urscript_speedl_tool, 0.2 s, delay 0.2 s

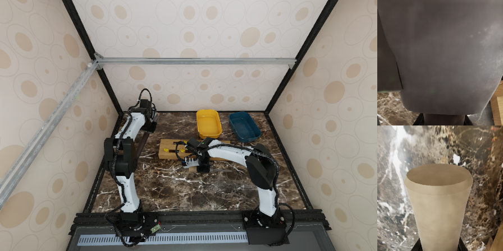R 85 834 372, 0 100 0, 3 0 100, 31. L -236 751 591, -9 93 36, 95 19 -24, 33. Camera 886, 1 77 64, 100 -1 0

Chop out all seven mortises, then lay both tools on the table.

speedl(in_tool([0.000, 0.002, -0.003, 0.00, 0.00, 0.00]), a=5) # right
rq_move(255) # right
speedl(in_tool([0.008, -0.004, 0.029, -0.12, -0.03, -0.04]), a=5) # left
rq_move(255) # left
